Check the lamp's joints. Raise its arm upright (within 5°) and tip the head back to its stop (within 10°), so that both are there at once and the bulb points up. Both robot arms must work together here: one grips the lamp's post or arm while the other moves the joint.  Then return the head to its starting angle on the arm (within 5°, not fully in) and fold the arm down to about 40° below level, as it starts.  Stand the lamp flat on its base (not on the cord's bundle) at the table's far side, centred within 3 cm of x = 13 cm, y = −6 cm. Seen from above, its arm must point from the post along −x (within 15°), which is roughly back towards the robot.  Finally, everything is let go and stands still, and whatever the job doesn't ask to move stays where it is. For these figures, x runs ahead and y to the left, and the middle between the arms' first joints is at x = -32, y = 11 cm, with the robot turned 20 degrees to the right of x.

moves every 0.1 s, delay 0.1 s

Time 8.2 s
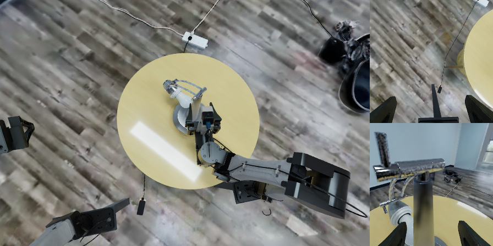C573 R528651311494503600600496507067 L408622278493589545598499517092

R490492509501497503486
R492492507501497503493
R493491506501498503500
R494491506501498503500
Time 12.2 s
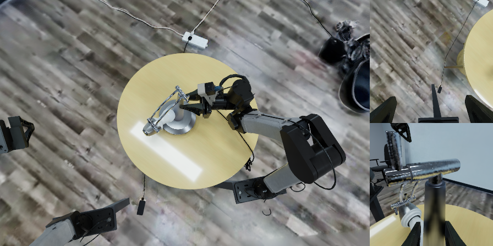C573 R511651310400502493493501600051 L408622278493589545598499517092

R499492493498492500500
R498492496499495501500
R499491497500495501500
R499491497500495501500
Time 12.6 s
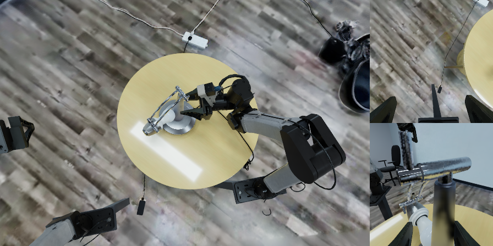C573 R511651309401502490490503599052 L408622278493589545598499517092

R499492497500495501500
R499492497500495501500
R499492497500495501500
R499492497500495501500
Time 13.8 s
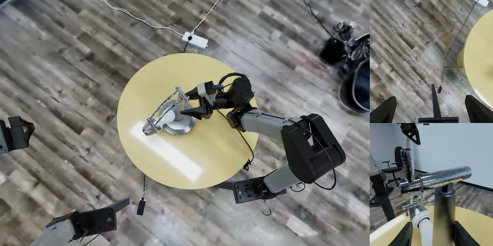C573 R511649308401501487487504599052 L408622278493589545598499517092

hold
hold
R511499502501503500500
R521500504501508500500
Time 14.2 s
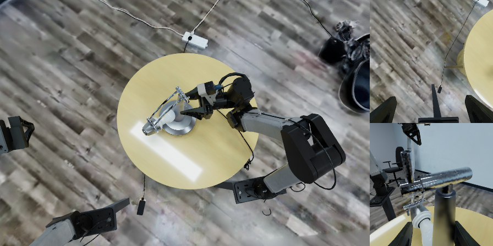C573 R511649308401501486486503599052 L408622278493589545598499517092

R531505499498512495500
R539508495496517489500
R542507492500519487500
R543507495506520486500
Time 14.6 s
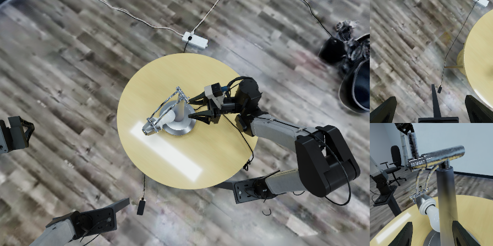C573 R521652304401511494496518598052 L408622278493589545598499517092

R531508501508516489500
R532513501508515488500
R537519497504516485500
R534517498504515486500
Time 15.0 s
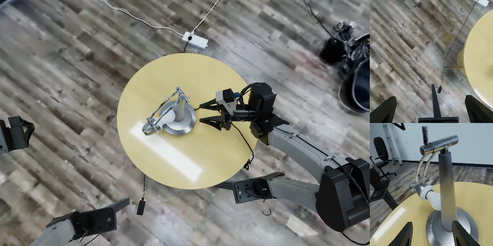C573 R531654301403524506511520597052 L408622278493589545598499517092

R534515497507514485500
R538521494503514482500
R535520495504512483500
R536520495505511482500
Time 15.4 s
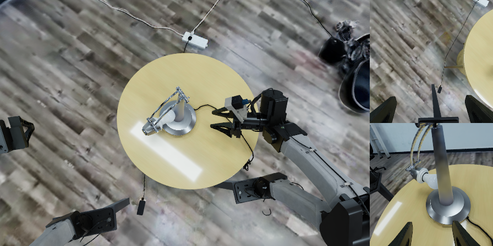C573 R541657298408537516524520595052 L408622278493589545598499517092

R539523492503512480500
R535518495504510482500
R536518494504509481500
R539522491501510478500
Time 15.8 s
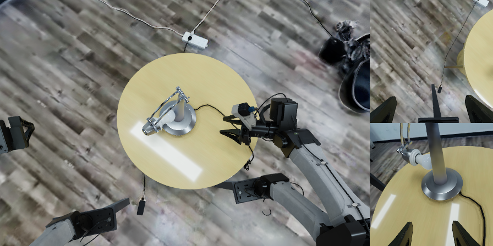C573 R551662293417551521535521591052 L408622278493589545598499517092

R534516495503508481500
R535515495503507479500
R539519491500508477500
R533515494502506480500
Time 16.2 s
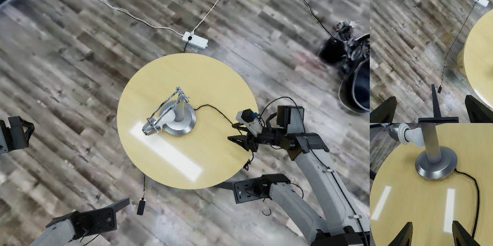C573 R560667288428566523546519587052 L408622278493589545598499517092

R534516494501506478500
R538519490497506475500
R542522487495507472500
R542521489495506472500
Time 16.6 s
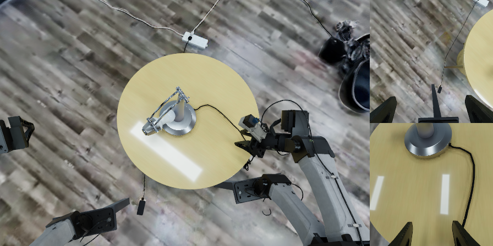C573 R567671285441577523552515584052 L408622278493589545598499517092

R534516493497505477500
R531514494497504479500
R528513493496504480500
R527513492495503481500
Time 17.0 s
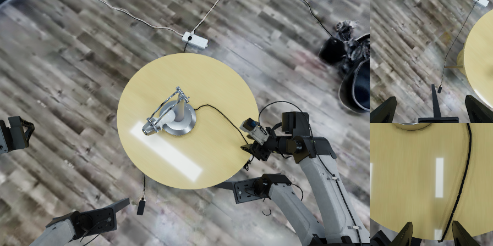C573 R575676282457588520558509581052 L408622278493589545598499517092

R523510494495503484500
R521509494495503485500
R518508494495502486500
R517508494495502486500
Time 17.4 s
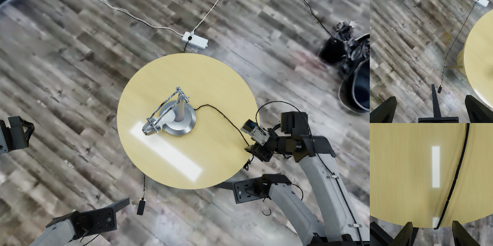C573 R580679281469594517560505580052 L408622278493589545598499517092

R517507494494502487500
R517507494494503487500
R516506494495502488500
R514504495497502490500
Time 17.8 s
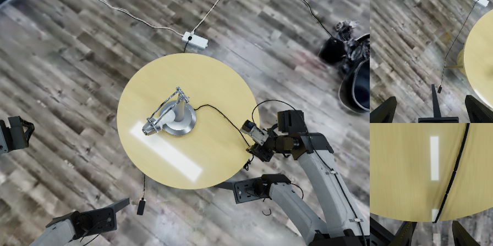C573 R582680280477597512561505579052 L408622278493589545598499517092

R512502496498502492500
R510502497499501493500
R508501497499501494500
R508501496499500495500
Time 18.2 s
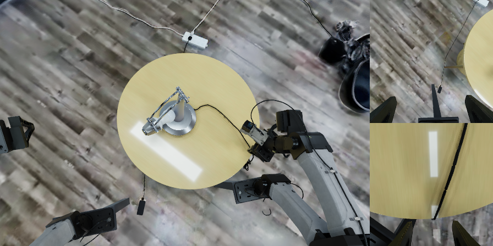C573 R583681280480597512562504578052 L408622278493589545598499517092

R508501496499501495500
R508501497499500495500
R508501497499500495500
R508501497499500495500
R508501497499500495500
R508501497499500495500
R507501498500500496500
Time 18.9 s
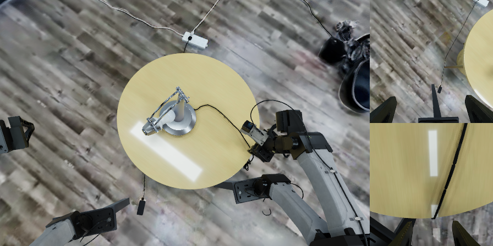C573 R584681279481598511562503578052 L408622278493589545598499517092

R505500499500500497500
R503500499
R502500499
hold
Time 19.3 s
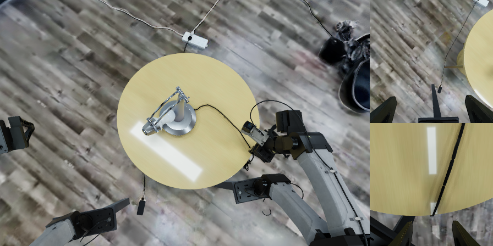C573 R585681279483598511563502578052 L408622278493589545598499517092

hold
R502503500498507497493
R502506501495514495493
R504514503492520493500
R506520505491525492500
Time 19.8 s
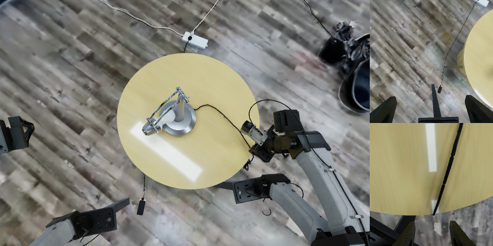C573 R585683279488599507568503573045 L408622278493589545598499517092

R506523506493523492500
R506525503494521493500
R505526498496515495500
R505529492496510497500
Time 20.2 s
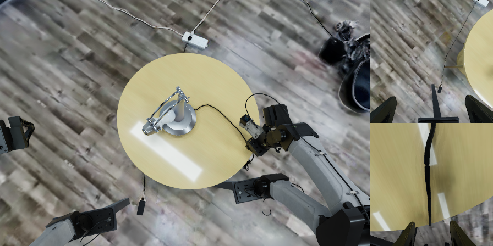C573 R585689283495600505581501559045 L408622278493589545598499517092

R503525490496505498500
R502520490496503499500
R502514491497502499500
R502511491497502499500
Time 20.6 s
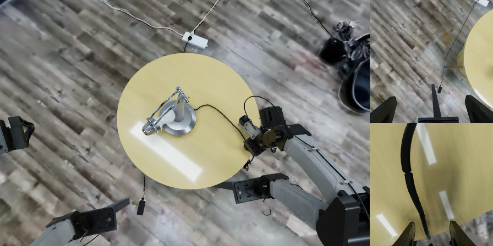C573 R586693283496600504583501556045 L408622278493589545598499517092

R502509491497501499460
R502509491497501499460
R502509491497501499479
R502509491497501499500
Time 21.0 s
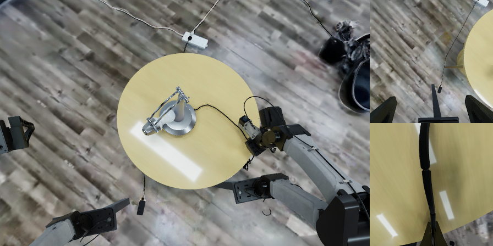C573 R586693283496600504583501556003 L408622278493589545598499517092

R502509491497501499500
R502509491497501499500
R501508491497501499500
R501504491497501499498
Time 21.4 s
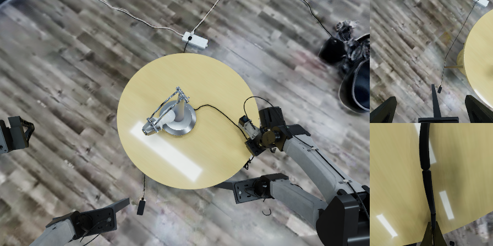C573 R586694283496600505583501555003 L408622278493589545598499517092

R501501491497501499498
R505493496497501500498
R508486502
R514480518502496503498
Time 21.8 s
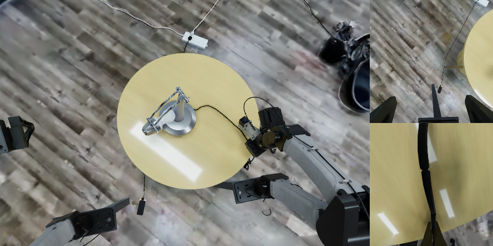C573 R587693281497600502584502555003 L408622278493589545598499517092

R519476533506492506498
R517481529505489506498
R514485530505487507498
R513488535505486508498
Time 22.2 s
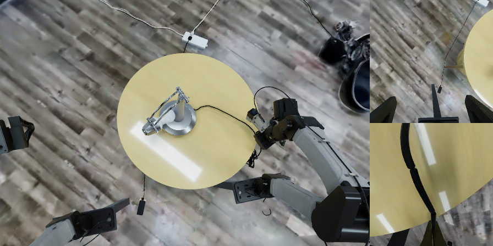C573 R593688289494600505582503557003 L408622278493589545598499517092

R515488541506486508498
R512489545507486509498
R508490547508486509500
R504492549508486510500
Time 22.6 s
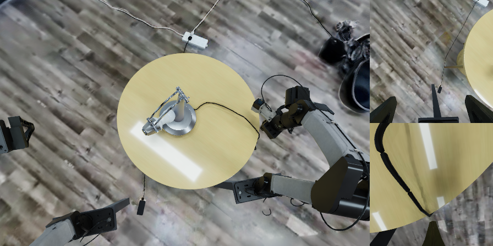C573 R599687302485599505574507567000 L408622278493589545598499517092

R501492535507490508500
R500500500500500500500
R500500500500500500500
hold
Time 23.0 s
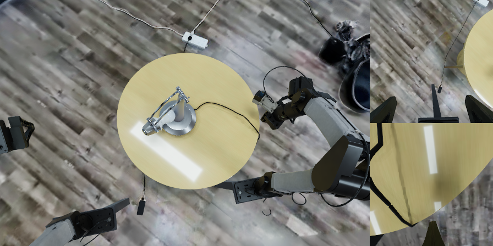C573 R600688307482598505570509571000 L408622278493589545598499517092

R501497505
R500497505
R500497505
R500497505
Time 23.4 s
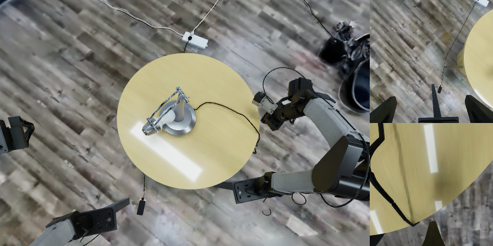C573 R600688307482598505570509571000 L408622278493589545598499517092

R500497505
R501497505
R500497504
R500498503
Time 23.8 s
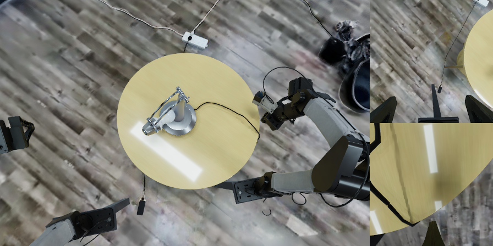C573 R600687308482598505570509571000 L408622278493589545598499517092

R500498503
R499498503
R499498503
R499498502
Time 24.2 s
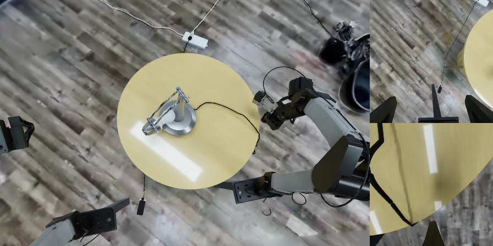C573 R600687308482598506570509571000 L408622278493589545598499517092

R500498502
R500498502
R500499502
R499498502
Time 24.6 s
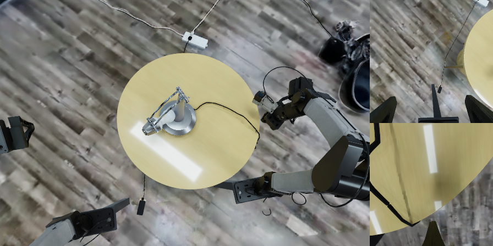C573 R600687308482598506570509571000 L408622278493589545598499517092

R499498502
R499499502
R500498502
R500498502
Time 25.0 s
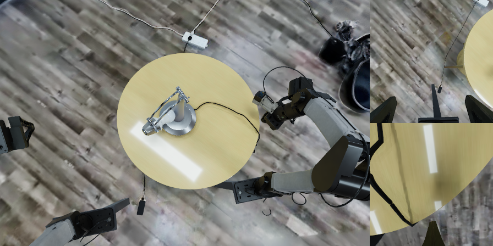C573 R600687308482598506570509571000 L408622278493589545598499517092

R499498502
R499498502
R499498502
R500498502
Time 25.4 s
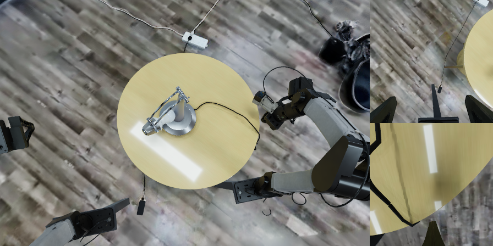C573 R600687308482598506570509571000 L408622278493589545598499517092

R500499502
R499499502
R499499502
R499499502
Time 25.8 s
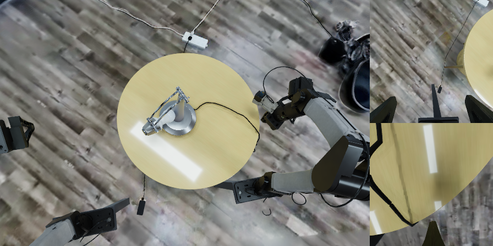C573 R600687308482598506570509571000 L408622278493589545598499517092

R499499502
R499499502
hold
hold
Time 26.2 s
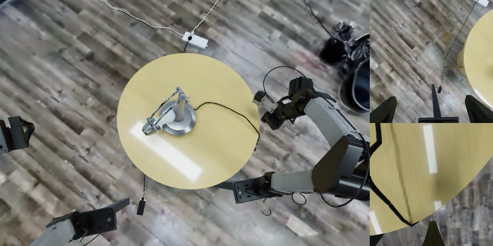C573 R600687308482598506570508571000 L408622278493589545598499517092

hold
hold
hold
hold
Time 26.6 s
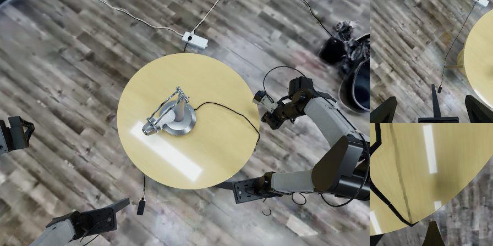C573 R600687308482598506570508571000 L408622278493589545598499517092

hold
hold
hold
hold
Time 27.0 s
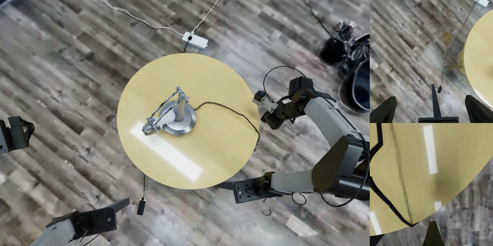C573 R600687308482598506570509571000 L408622278493589545598499517092

hold
hold
hold
hold
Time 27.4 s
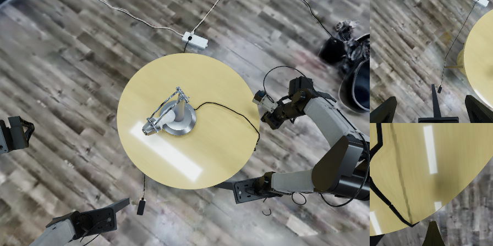C573 R600687308482598506570509571000 L408622278493589545598499517092

hold
hold
hold
hold
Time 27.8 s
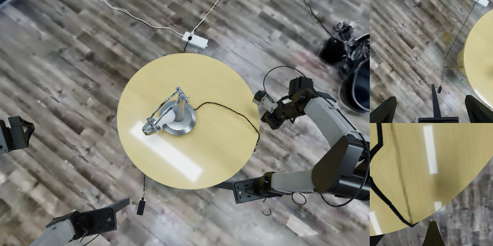C573 R600687308482598506570509571000 L408622278493589545598499517092

hold
hold
hold
hold
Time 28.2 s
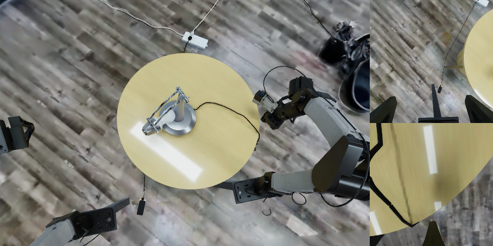C573 R600687308482598506570509571000 L408622278493589545598499517092

hold
hold
hold
hold
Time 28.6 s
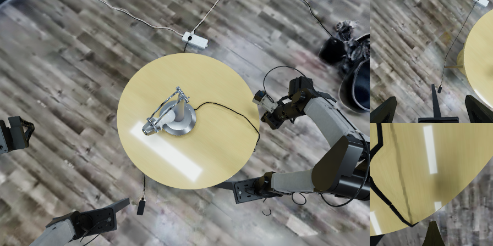C573 R600687308482598506570509571000 L408622278493589545598499517092

hold
hold
hold
hold
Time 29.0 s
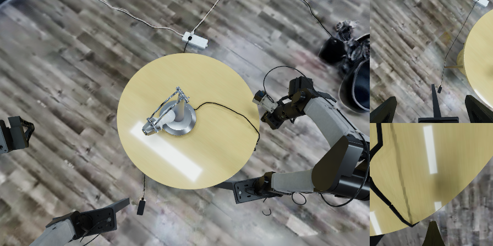C573 R600687308482598506570509571000 L408622278493589545598499517092

hold
hold
hold
hold
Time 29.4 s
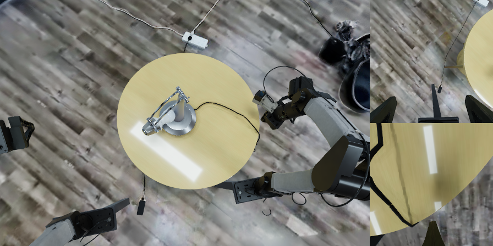C573 R600687308482598506570509571000 L408622278493589545598499517092

hold
hold
hold
hold
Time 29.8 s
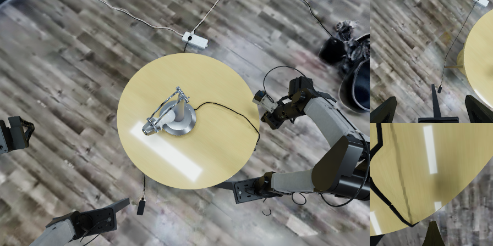C573 R600687308482598506570509571000 L408622278493589545598499517092

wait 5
R499497498503498502540
R497495496506497503540
R492491490508495505525
R488489482508495505500
R489490483506496505500
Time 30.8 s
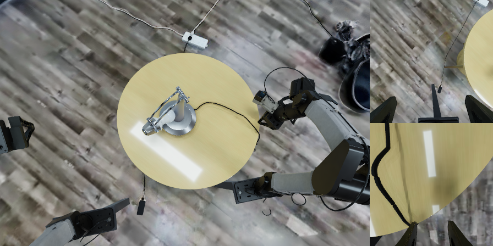C573 R598685308478597512567506574042 L408622278493589545598499517092

R489494484505497504500
R490498484504498504500
R491499483503498504500
R492498486503498503500
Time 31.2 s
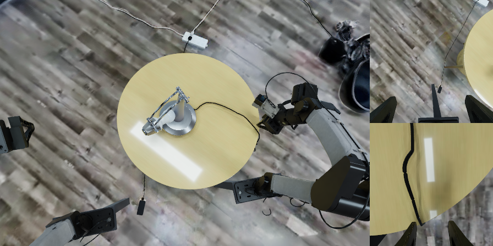C573 R596683305475596516565504576042 L408622278493589545598499517092

R492499487503498503500
R492499486505498504500
R492500486506497505500
R493500488505497504500
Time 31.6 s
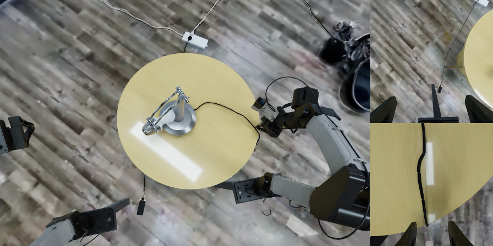C573 R594682302472594520563502578042 L408622278493589545598499517092

R495501491503498503500
R497501492501499502500
R498502492
R498502492
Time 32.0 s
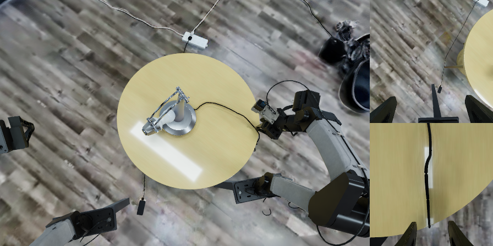C573 R593682302470593522561501579042 L408622278493589545598499517092

R498502492
R498502492
R498502492
R498502492
R499502494
R500501496
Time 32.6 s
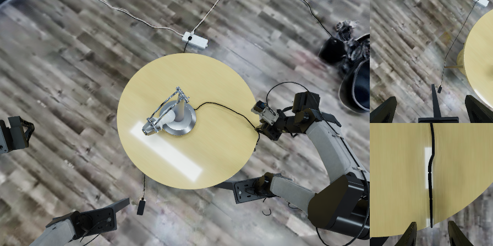C573 R592682301469593522561501579042 L408622278493589545598499517092

R500501498
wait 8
R499503501500500500495
R498505502500500500495
R496511505
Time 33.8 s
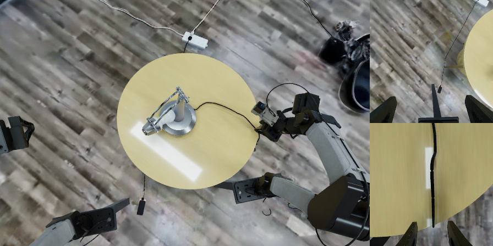C573 R592683300469592523561501579038 L408622278493589545598499517092

R494515506
R494516503
R493516501496500501500
R494515502497500501500
